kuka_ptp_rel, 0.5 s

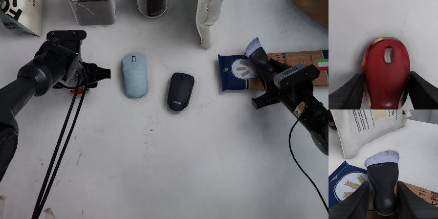R joints -9 122 -38 -41 -60 8, 425 -233 56, 80 46 -38, 50 -87 -1, 29. L joints -19 118 -70 8 35 -25, 398 201 24, 22 2 -97, 5 -100 -1, 50. Camera 20 -10 987, 31 1 -95, 3 -100 0

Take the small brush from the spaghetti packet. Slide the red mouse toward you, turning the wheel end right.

R: PTP_REL {A1 15.26, A2 -12.66, A3 -1.48, A4 -6.61, A5 19.27, A6 11.81}
R: GRIP(0.0)
L: PTP_REL {A1 -3.82, A2 -8.57, A3 15.75, A4 3.29, A5 -6.65, A6 -7.16}
L: GRIP(41.9)
